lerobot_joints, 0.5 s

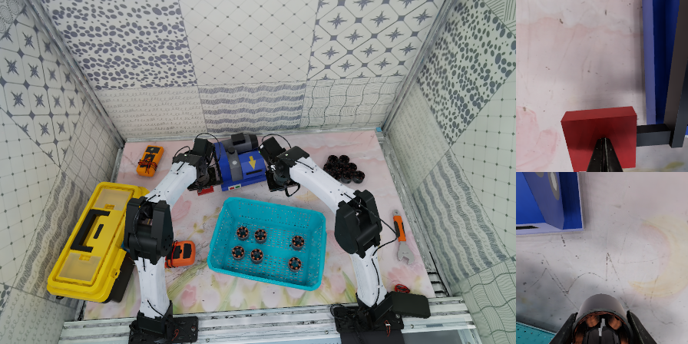R joints 32 122 110 -62 12 21, 427 -81 115, 32 -4 -95, 15 -99 9, 43. L joints -16 121 99 -49 -9 -22, 469 199 74, 32 5 -95, 14 -99 -1, 2. Camera -108 22 995, 56 -2 -83, -6 -100 -1
{"right_j1.pos": 32.4, "right_j2.pos": 122.5, "right_j3.pos": 110.1, "right_j4.pos": -61.7, "right_j5.pos": 12.2, "right_j6.pos": 20.7, "right_grip.pos": 47, "left_j1.pos": -16.2, "left_j2.pos": 121.0, "left_j3.pos": 98.8, "left_j4.pos": -49.1, "left_j5.pos": -8.9, "left_j6.pos": -22.4, "left_grip.pos": 2}

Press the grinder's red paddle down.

{"right_j1.pos": 23.5, "right_j2.pos": 106.1, "right_j3.pos": 86.0, "right_j4.pos": -49.6, "right_j5.pos": 7.0, "right_j6.pos": 13.2, "right_grip.pos": 34, "left_j1.pos": -16.2, "left_j2.pos": 121.0, "left_j3.pos": 108.7, "left_j4.pos": -60.6, "left_j5.pos": -8.4, "left_j6.pos": -22.1, "left_grip.pos": 2}
